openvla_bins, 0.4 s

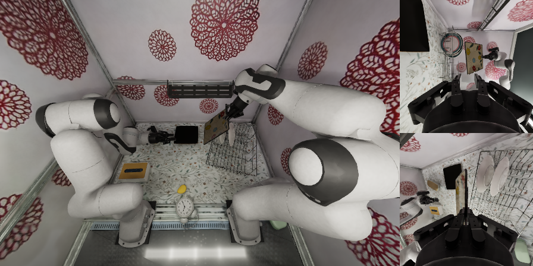R 170 -93 784, -43 59 68, 90 35 27, 5. L -188 30 885, 100 -5 -4, -6 -64 -77, 35. Camera 896, 0 -64 -77

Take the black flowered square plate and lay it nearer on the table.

98 149 140 133 98 147 0 128 128 128 128 128 128 104
